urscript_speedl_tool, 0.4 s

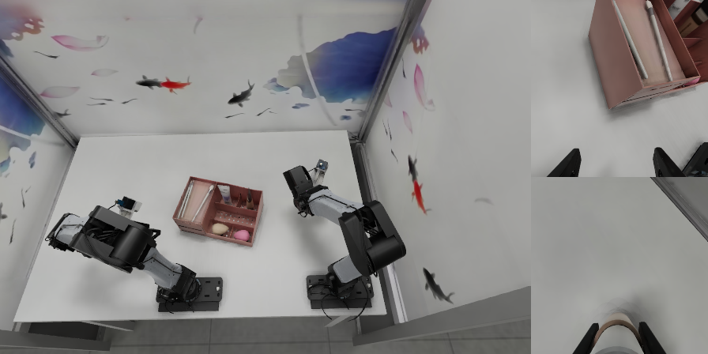R 155 925 510, 33 73 60, 88 -1 -47, 34. L -372 876 346, 60 64 47, 79 -38 -49, 60. Camera 990, -2 85 52, 100 2 0

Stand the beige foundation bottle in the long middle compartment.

speedl(in_tool([0.001, 0.000, 0.001, 0.00, 0.00, 0.00]), a=5) # right
rq_move(186) # right
speedl(in_tool([0.000, 0.000, 0.000, 0.00, 0.00, 0.00]), a=5) # left
rq_move(93) # left
